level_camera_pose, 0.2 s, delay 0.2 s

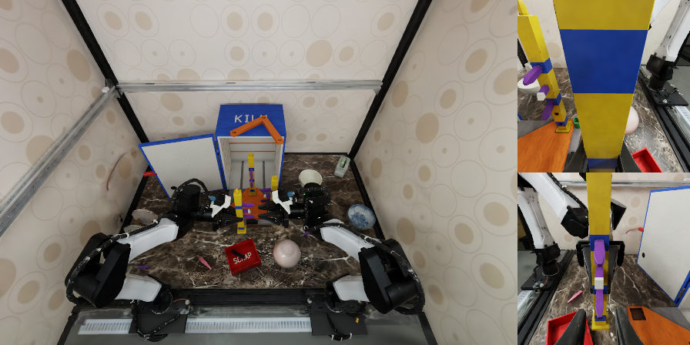R 10 670 383, -100 7 0, 0 0 100, 26. L -71 701 381, 99 17 0, 0 -1 -100, 22. Camera 907, 0 77 64, 100 0 0
R502668346400507500500500600026 L482675345599517500500499400022

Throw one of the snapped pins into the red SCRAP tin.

R496666345400507500500500600026 L482674346599517500500501400000
